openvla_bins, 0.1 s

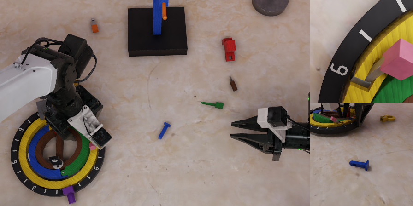R 179 59 799, -96 -7 26, 16 -91 37, 24. L -168 54 861, 12 51 85, -71 64 -29, 61. Camera 845, 0 -39 -92

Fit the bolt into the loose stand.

128 128 128 128 128 128 65 128 128 128 128 129 128 138
